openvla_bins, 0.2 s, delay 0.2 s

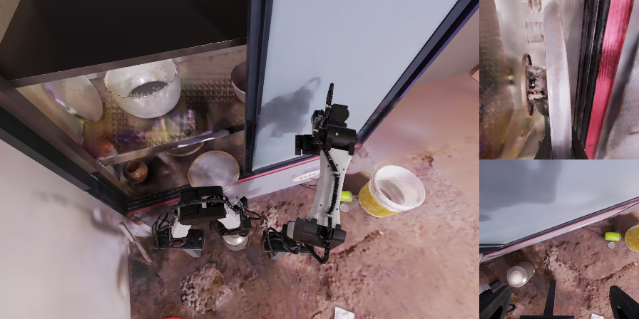R 258 -44 767, 3 3 100, 100 3 -3, 94. L -94 148 959, -24 -73 64, 6 64 76, 12. Camera 1393, 0 -52 -85

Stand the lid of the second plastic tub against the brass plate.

128 128 128 128 128 128 255 128 128 128 128 129 127 0
